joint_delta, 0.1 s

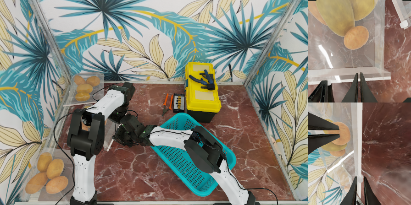R joints 55 137 101 -5 -12 78, 317 235 52, 23 73 -64, -19 -62 -77, 12. L joints -16 119 97 -64 -20 -88, 411 239 79, 14 31 -94, 94 -33 3, 3. Camera -118 68 875, 63 -3 -78, -1 -100 3

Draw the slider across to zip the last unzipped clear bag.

R495496504489510501491 L502514495494512497497
